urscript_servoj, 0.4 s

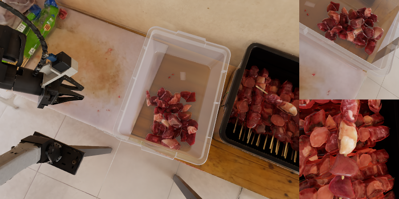R joints -31 116 122 -87 -29 -112, 392 -444 232, 37 35 -86, 93 -16 33, 48. L joints 12 67 67 -82 50 59, 210 221 249, 25 -74 -63, -82 -51 27, 27. Camera 148 -7 742, 23 9 -97, 38 -93 0
servoj([-0.5330, 2.0178, 2.1256, -1.5232, -0.5105, -1.9579]) # right
rq_move(125) # right
servoj([0.2015, 1.1654, 1.1728, -1.4313, 0.8802, 1.0260]) # left
rq_move(181) # left

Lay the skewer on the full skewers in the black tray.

halt
